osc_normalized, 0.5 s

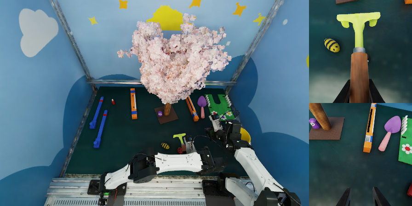R 294 -272 123, 72 25 -65, 33 -94 0, 33. L 156 -117 100, 63 13 -77, 18 -98 -2, 22. Camera -126 62 870, 64 0 -77, 1 -100 1

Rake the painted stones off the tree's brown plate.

[0.000, 0.000, 0.000, 0.000, 0.000, 0.000, 0.26, 0.330, 0.148, 0.046, -0.004, 0.006, 0.163, 1.00]
